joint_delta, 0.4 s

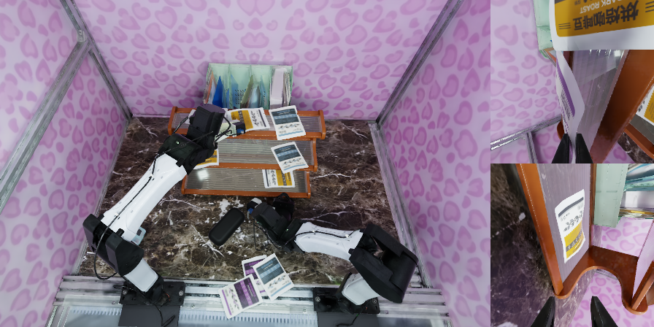R joints 55 90 40 -4 52 -44, 300 -113 95, 85 -16 -51, 50 -7 86, 34. L joints -33 96 100 -42 -35 67, 437 148 333, 84 15 -52, -51 -8 -86, 5. Camera -97 1 973, 52 2 -85, 4 -100 -1

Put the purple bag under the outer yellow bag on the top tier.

R500500500500500500499 L482465453501485486531
